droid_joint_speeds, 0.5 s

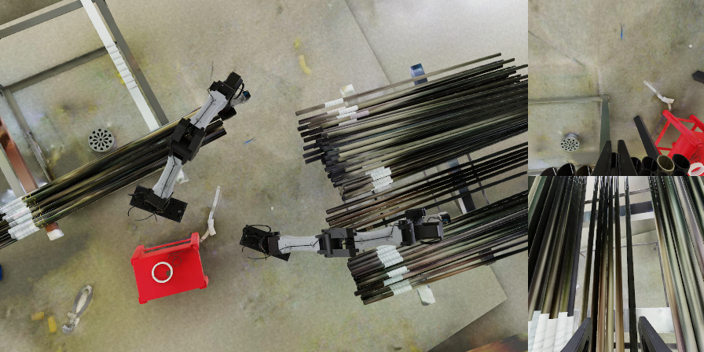R joints -64 125 114 -36 -17 -2, 301 -734 178, 55 -46 -69, -76 -62 -19, 44. L joints -12 136 109 -64 6 29, 440 117 4, -3 -10 -99, -66 -74 10, 8. Camera 5 24 1647, 15 -9 -98, 34 -93 14

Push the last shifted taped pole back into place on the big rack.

[0.00, 0.00, 0.00, 0.00, 0.00, 0.00, 0.53, 0.12, -0.36, -0.11, -0.06, 0.14, 0.09, 0.71]
